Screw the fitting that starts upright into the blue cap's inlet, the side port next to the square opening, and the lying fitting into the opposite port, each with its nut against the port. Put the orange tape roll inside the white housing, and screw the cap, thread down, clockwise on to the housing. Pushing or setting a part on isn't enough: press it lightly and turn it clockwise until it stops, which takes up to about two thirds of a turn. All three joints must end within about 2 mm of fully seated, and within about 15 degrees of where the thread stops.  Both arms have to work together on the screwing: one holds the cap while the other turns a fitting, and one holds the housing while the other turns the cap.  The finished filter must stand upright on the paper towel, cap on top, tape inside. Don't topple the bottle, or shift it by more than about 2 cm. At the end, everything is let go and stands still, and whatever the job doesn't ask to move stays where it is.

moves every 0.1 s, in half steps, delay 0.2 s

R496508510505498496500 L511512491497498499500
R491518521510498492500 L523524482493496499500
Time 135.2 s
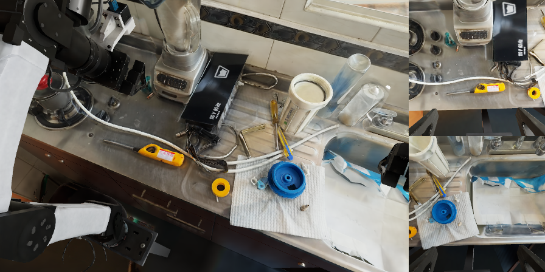C561 R588603286518588544592500461095 L456601341518588543592501461095

R485530536517496484500 L543544468488494496500
R479530549527494476500 L556552456487490494500
R483524561536496472500 L560556450486486493495
R489520569542498470500 L558556451487480494495
R496514575546500471500 L556556456490478496495
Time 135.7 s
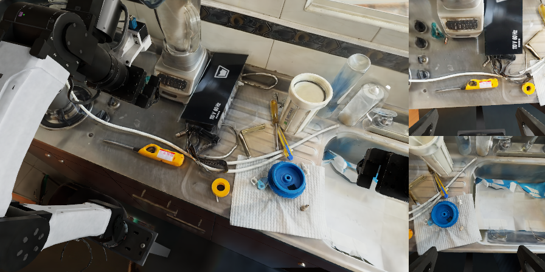C561 R582613291520584550595497468095 L466611335519592534592496460093

R495512579547502472500 L556558458490476497500
R495508579550502475500 L554558459491476499500
R495504579553502476500 L555558460493474499500
R494500580556502478500 L553558461496474500495
R492494581556502479500 L553560461496474501495
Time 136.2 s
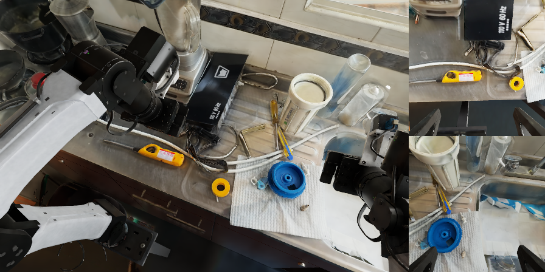C561 R578626302527570566595490472095 L479624324516595527594494466089

R490490582560502482500 L556562462497474503500
R490488582560500484500 L557566464497474503500
R489494580561500486500 L557568464498474505500
R487494581560500489500 L555566465500474504500
R485486580563500492500 L557566464502476506494
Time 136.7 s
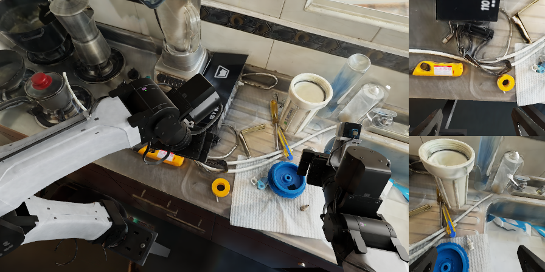C561 R573637314530551581595487473095 L492638314511597524596495473085

R483478580567500495500 L555566465504476505494
R482472578569498496500 L555568465507476506494
R481470575572498497500 L555568465509476505500
R480462568571498499500 L550562469510478504500
R480454562570498502500 L544556471512480502500
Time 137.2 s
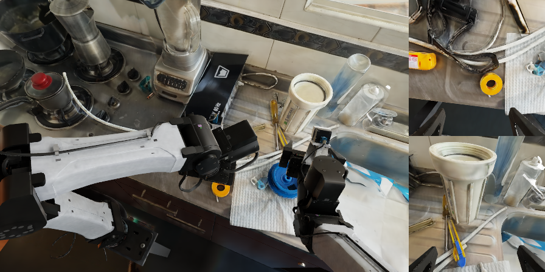C561 R569650327528532591596490474095 L506652305507597525598498480077

R486440546564498502500 L527540482512482502500
R491434536555500502500 L518530491509486501500
R496426527544502502500 L502516499508488503500
R497432520536502503500 L493510505506492504500
R498450512525502503500 L486506503505494507500
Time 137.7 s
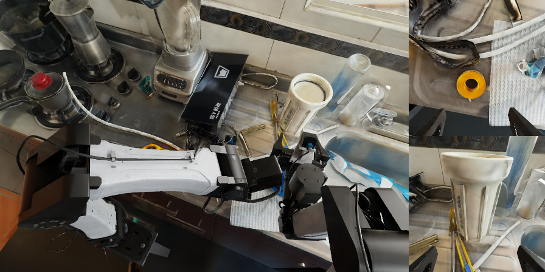C561 R566653335526513596597495475095 L514659300506596528599497486077

R499468509516502502500 L484506504503496507500
R501478508510502503500 L482506503504498509500
R499484507508502503500 L482506503504498509500
R500486506507500501500 L484506502504498509500
R500490504 L485506500501498508500
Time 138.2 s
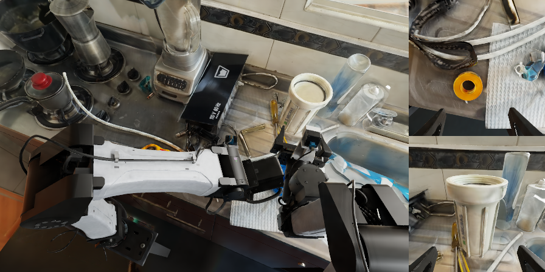C561 R566646337526503597597498474095 L514660301507595530599496489077

R501496502 L487504499500500506500
L490502497
L493500499
hold
hold
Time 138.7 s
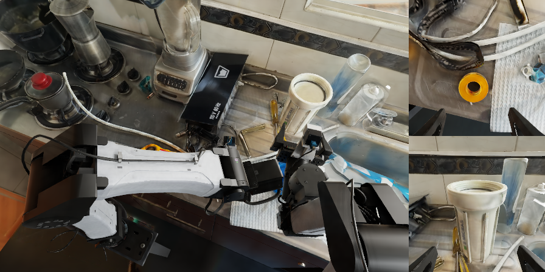C561 R566645337526500597597499474095 L513661301503595531599500490077

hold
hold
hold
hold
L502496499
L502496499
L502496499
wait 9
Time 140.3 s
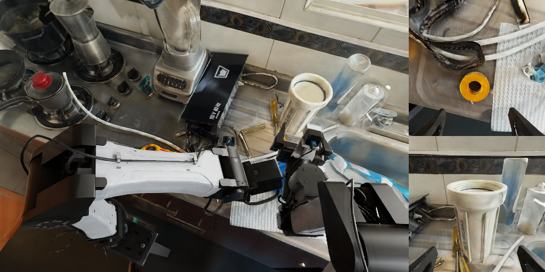C561 R566645337526500597597499474095 L512660301503595531599500490077

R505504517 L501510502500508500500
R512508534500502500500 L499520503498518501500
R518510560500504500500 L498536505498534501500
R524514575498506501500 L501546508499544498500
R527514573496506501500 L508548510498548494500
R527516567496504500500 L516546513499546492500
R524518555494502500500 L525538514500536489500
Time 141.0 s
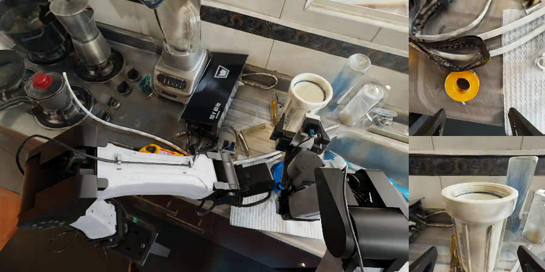C561 R568645349527498596596500473095 L508667300504596529596505472077

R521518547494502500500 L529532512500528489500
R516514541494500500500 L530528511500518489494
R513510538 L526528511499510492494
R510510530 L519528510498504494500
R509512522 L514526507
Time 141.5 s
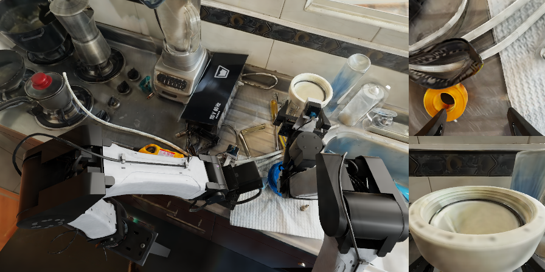C561 R572646359529499596596499471095 L510672302512595528590502457071

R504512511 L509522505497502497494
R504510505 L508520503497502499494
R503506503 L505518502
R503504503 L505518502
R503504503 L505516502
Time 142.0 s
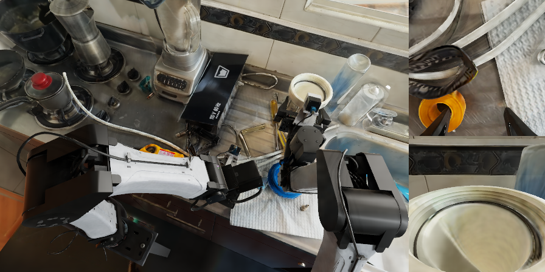C561 R573647361529500596596499471095 L511673302513595528590501456066

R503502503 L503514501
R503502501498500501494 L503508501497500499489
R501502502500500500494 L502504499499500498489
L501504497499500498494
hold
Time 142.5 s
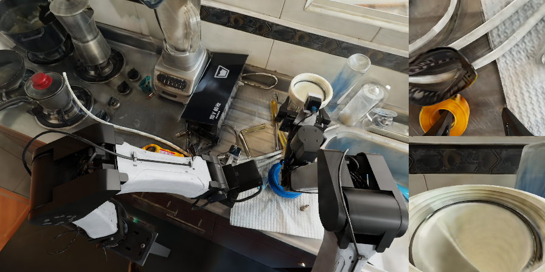C561 R573648362529501596596499471089 L511675303513595527590501456056

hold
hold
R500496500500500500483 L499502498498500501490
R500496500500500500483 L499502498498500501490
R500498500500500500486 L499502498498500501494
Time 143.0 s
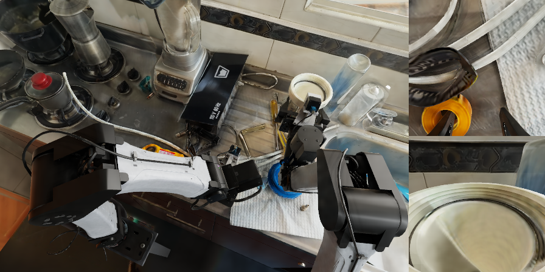C561 R573648362529501596596499471087 L511675303513595528590501456052

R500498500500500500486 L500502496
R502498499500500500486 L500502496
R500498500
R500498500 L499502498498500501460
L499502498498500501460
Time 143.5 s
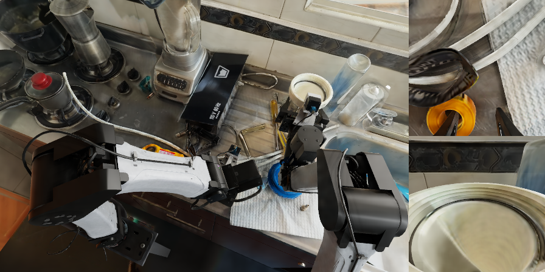C561 R573648362529501596596499471087 L511675303513595528590501456046

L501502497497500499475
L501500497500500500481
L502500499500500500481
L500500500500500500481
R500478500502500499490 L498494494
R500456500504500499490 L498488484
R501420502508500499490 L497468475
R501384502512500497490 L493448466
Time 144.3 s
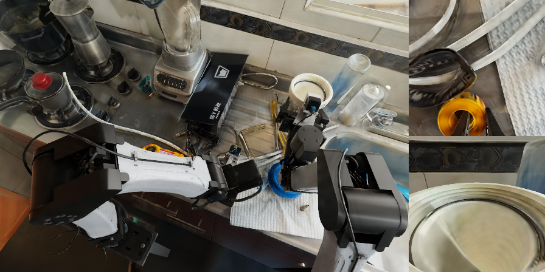C561 R573648362529502596596499471087 L511675303513595528590500456021

R500346500517500495490 L492412471499496496490
R500318500521500494490 L500378485499492492490
R495338487516492481490 L515360516486478471490
R488374475505486465490 L518362534474468457490
R481432458495478446490 L521370558458460439490
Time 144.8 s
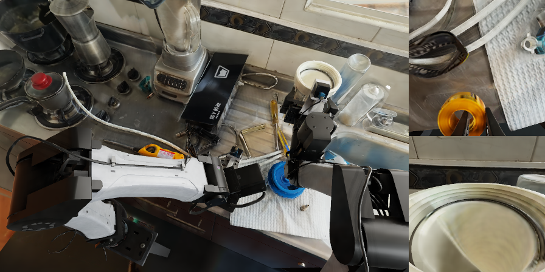C561 R573633362528502596596498472087 L512665298516596524590496456021

R472474447488472432490 L533372566451458427490
R465498439487466421490 L550368566450464414490
R461492440492462417490 L565360564455472404490
R456474440503458412490 L576348566463482398490
R454460441512456411490 L582334570473488395490
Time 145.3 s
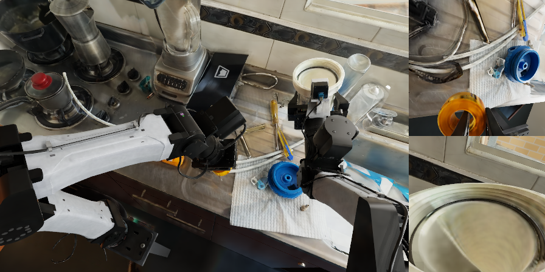C561 R571629352513507599592462491087 L516644313550587506587451495020

R452458440517454409490 L585338565484496401490
R452456440522454409490 L583344561492500411490
R453456441526456414490 L583376546499504429490
R454456445528458420490 L580404537502506447490
R461456457529464434490 L573426525508504462490
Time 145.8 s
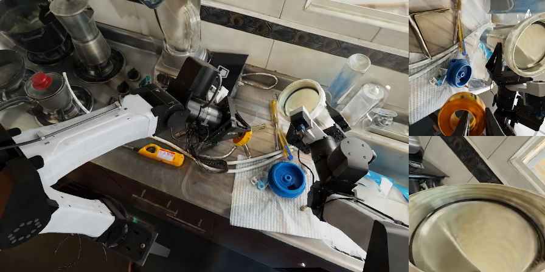C561 R567632343492510599568428513087 L527627325583555501555418515020

R467456466528472448490 L568438518512502471490
R474456478525482466490 L553446509513502478490
R479456485523488478490 L542448509514500481490
R485454491522492485490 L527448513513498484490
R490456491521496487490 L520448513514498486490
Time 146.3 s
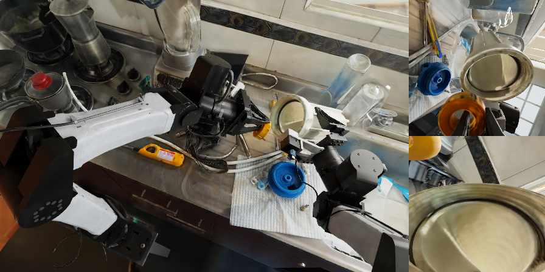C561 R563632337477510597542411519087 L537625328590544498543412517020

R492458490518496491490 L516448513514498488490
R493460492518498491490 L516452513514498488490
R495462493517498493490 L513454512513498488490
R497472497513498495490 L513454512513498488490
R497484499507500497490 L511460511511498491490
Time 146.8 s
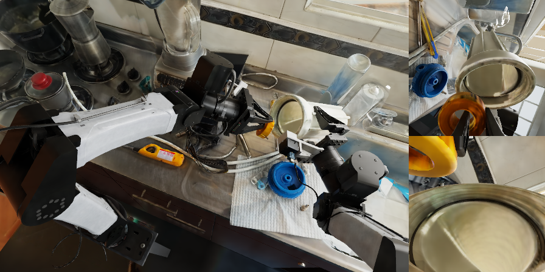C561 R561628336475505597538408514087 L539624328591542499541410516020

R499494498 L507472506509498494490
L503484501505498496490
L499492498
R503504501 L497494499
R501504502 L497496497
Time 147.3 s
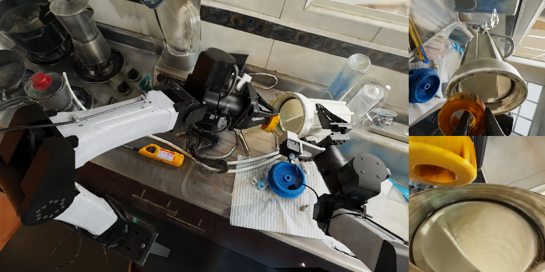C561 R561625336474502597536407511087 L541619330592538501538408512020

R501504502 L497498497
R501504502 L497498497
R503504501 L497500497
R503504501 L497504497
R503504501 L497506499
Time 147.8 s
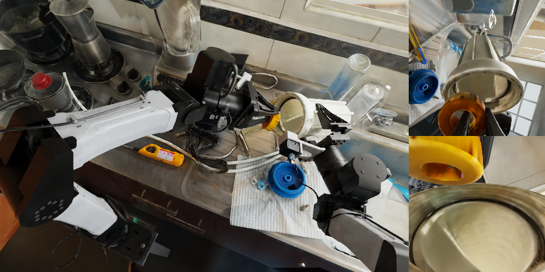C561 R561625336474502597536407511087 L541618330593537502537408512020

R503504501 L497508499
R501504502 L497508499
L497506499
hold
hold
hold
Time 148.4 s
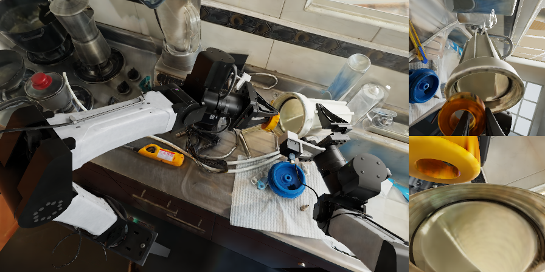C561 R561625336475502597536407511087 L540619330593538502537408512020

R500502500498500505490 L509490501500500504490
R500502500497500508490 L519480503499500509490
R500502500495498515490 L535472505497500514490
R500500500495498519490 L549474508497500519490
R500498500494498522490 L551504509493500525490
R498498501495498524490 L548534511489500532490
R498496501496498523490 L542550513487498533490
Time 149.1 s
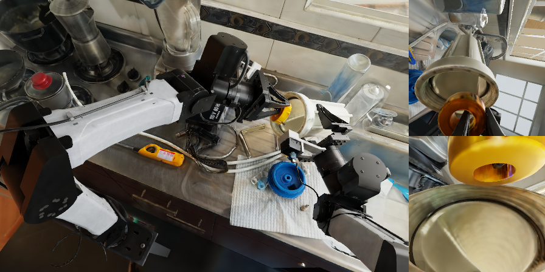C561 R561626336475503597542410513087 L547609330592540501539409511020

R498494501496498523490 L540552514491498532490
R498494501499498518490 L532552511493498526490
R498494501500498515490 L527550508496500521490
R496494501499498509490 L519548505495500515490
R496494501500498506490 L515544505498500512490
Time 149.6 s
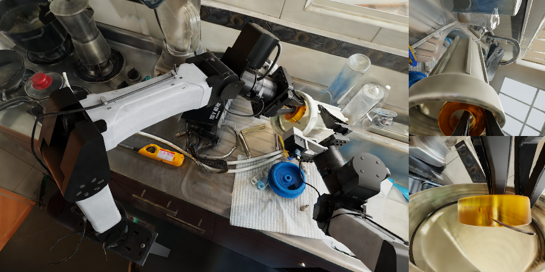C561 R561627336475503597552416516087 L555615332586552500551415515020

R498494501 L510536504499500509490
R498494501 L508530503499500507490
R498494501 L508528503499500507490
R498494501 L508528503499500507490
R498494501 L508528503499500507514
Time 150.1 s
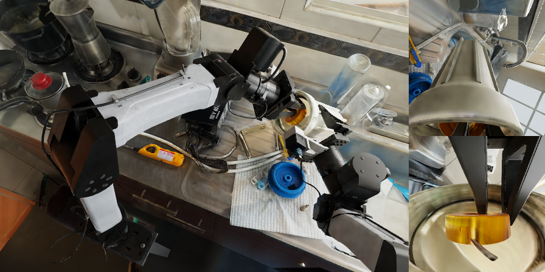C561 R561627336475503597554418517087 L556617333584554500553417516020

R498494501 L508528503498502505512
R498494501 L508528503498502505511
R500494500 L507522501
R498494501 L505512502
R498494501
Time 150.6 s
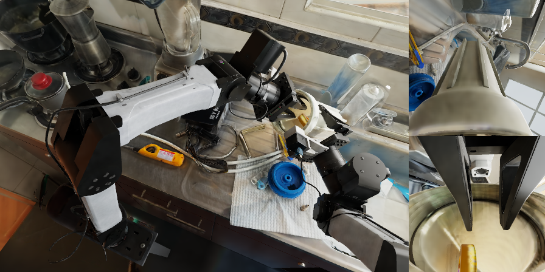C561 R561627336475503597555418517087 L556621333583556499555418517031

R500500500500500500490 L500500500500500500500
R500500500
hold
hold
L488492498
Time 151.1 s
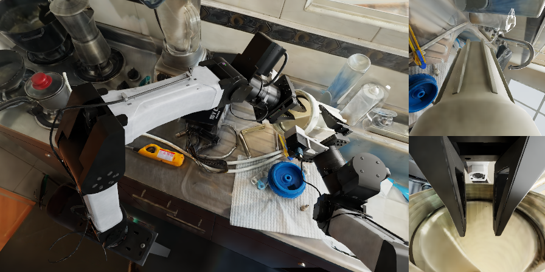C561 R561627336475503597555418517087 L557622333583556498556419517031

L477482496
L457468494
L436452491
L416434491
L404428491
R507502512497506514490 L403440490
R512504525494512528490 L407454488494504502500
R526508548492522551490 L425472485493506503500
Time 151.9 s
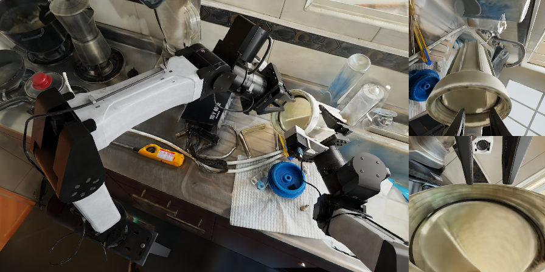C561 R561627336475503597556419517087 L544611335584555501554417516031

R533512566489532569490 L443478482494506502500
R541516574490538582490 L466480479496506500500
R545514575493542589490 L479478480497506499500
R549516573498542591490 L484476483499504496500
R551516572501544594490 L486476486
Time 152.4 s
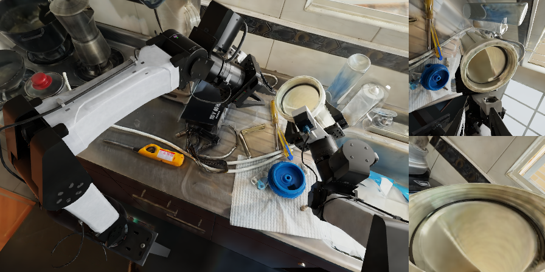C561 R565629345487502599580441512087 L536610335582557499557419517031

R549524569504540585490 L487476488
R544528566507536575490 L487476488
R537546560507528555490 L489480489
R530560557505522539490 L493488492
R522566549505514524490 L497500497
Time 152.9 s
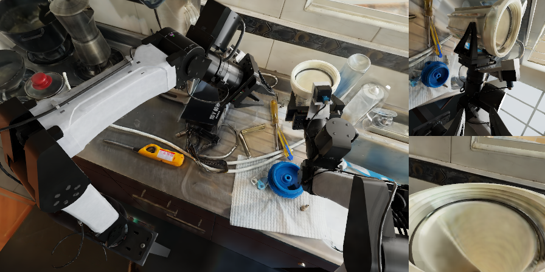C561 R572634361510502600599489490087 L535607334583556498556418517031

R515560543503508514490 L500508500
R510548530506506509490 L501508502
R507536523508504503490 L501508502
R505528513507504501490 L501508502
R503524507507504501490 L501508502
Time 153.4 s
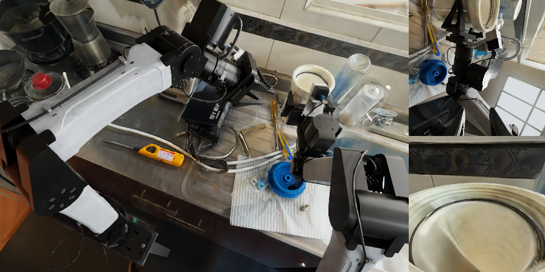C561 R575647369514504599599499486087 L534605333583555498555418516031

R501522504 L501508502
R501524502 L501508502
R501522502499502503514 L501508502
R498524501496502501509 L501508502
R498524501496502501507 L501506502
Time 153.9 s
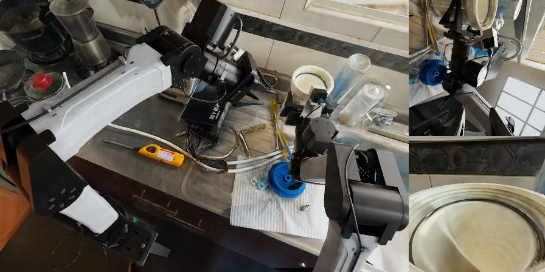C561 R575648369515499599599499485087 L534605333583555498555418516031

R499536498493502503500 L501506502
R499544498488502503500 L501506502
R499550498486502503500 L501506502
R497550486486502503500 L501504502
R493544473486502503500
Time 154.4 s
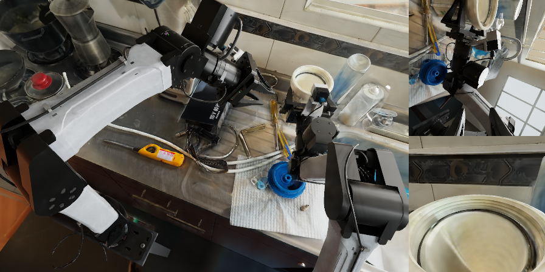C561 R575645370515495599599499485094 L534606333583556498555418517031

R489532442488500503500
R487518419492500501500
R487488398496502500500
R490452390501504497500
R509438393491508493493
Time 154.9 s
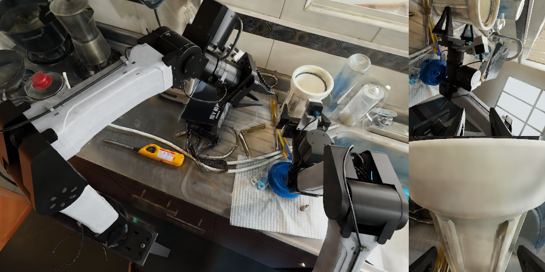C561 R573657358516508598599500484094 L534606333583556498555418517031

R525444402475514493493
R540462406458516491488
R549494403443518493492
R550530394428518497489 L508518493513508506500
R545558387418516499493 L514536488526514511500
